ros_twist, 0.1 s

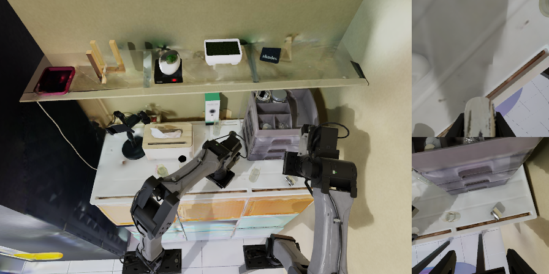R 225 -264 258, 51 -11 -85, -20 -98 1, 57. L 257 -41 55, 1 -11 -99, -68 -73 8, 31. Camera -86 33 903, 55 -3 -84, -5 -100 0

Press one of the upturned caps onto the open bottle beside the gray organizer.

right_twist: {linear: {x: 0.000, y: 0.000, z: 0.000}, angular: {x: 0.00, y: 0.00, z: 0.00}}
right_gripper: {position: 0.058}
left_twist: {linear: {x: 0.010, y: 0.021, z: 0.088}, angular: {x: -0.70, y: -0.15, z: 0.03}}
left_gripper: {position: 0.000}
